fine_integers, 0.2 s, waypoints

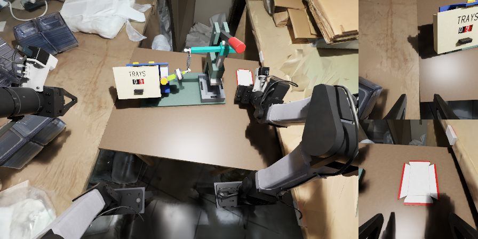R 421 -334 36, 84 -9 -54, -11 -99 0, 91. L 273 305 234, 56 -15 -82, -22 -97 3, 38. Camera 32 10 599, 41 -4 -91, -6 -100 1
42109,-33361,3565,27033,-1417,14861,9072,27267,30489,23358,28897,-3094,9145,3751

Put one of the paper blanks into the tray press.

43071,-33772,4004,26580,-1683,15242,9167,25335,31074,22690,29447,-2597,8434,3755
